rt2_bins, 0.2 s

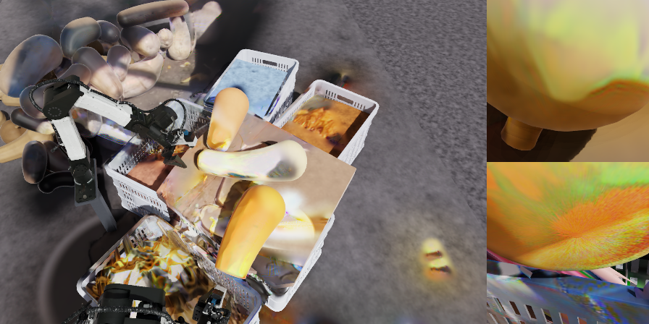R 377 -269 4, 57 77 -28, 78 -61 -11, 53. L 393 266 55, 60 -27 -76, -48 -87 -8, 94. Camera 328 -664 1098, 19 61 -77, 95 -30 0

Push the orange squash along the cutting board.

0 130 130 125 129 125 130 114 130 127 125 129 128 127 0
